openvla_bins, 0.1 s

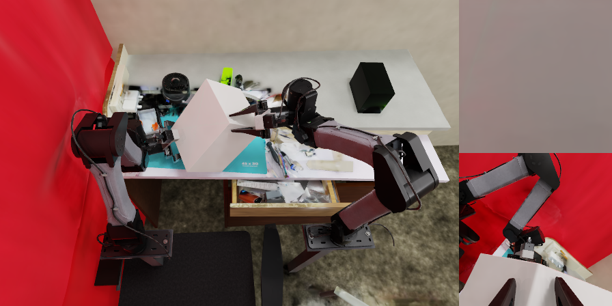R 15 -83 746, -99 14 -4, -13 -97 -20, 38. L -146 -51 957, 93 -22 29, 27 95 -13, 92. Camera 861, 1 -50 -86

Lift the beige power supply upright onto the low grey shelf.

130 127 128 127 129 130 103 130 126 129 127 128 129 253
